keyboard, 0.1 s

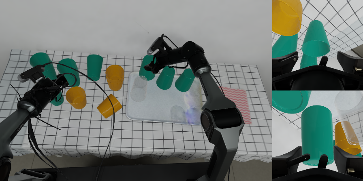R 116 671 484, -54 78 32, -53 -1 -85, 64. L -307 692 345, -36 83 42, -77 -2 -63, 99. Camera 838, 7 89 45, 100 -8 0

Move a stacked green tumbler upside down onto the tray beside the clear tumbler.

R> a1 f1 x41
